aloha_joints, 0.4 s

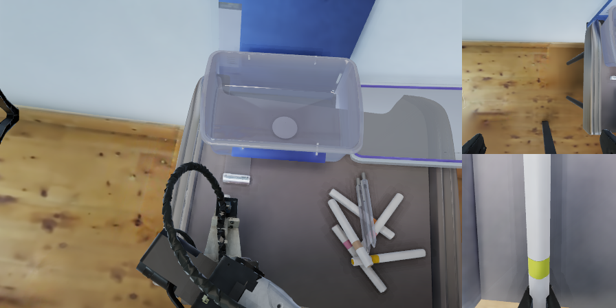R joints 62 91 47 -36 11 61, 162 7 31, 24 6 -97, 1 -100 -6, 11. L joints 13 77 98 -84 7 12, 274 273 316, 46 -2 -89, -1 -100 2, 93. Camera 102 -16 704, 36 3 -93, 8 -100 0
[0.230, 1.345, 1.715, -1.472, 0.123, 0.207, 1.00, 1.080, 1.597, 0.828, -0.633, 0.186, 1.065, 0.12]

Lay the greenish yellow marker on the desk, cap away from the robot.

[0.230, 1.345, 1.715, -1.472, 0.123, 0.207, 1.00, 1.078, 1.597, 0.822, -0.638, 0.185, 1.064, 0.00]
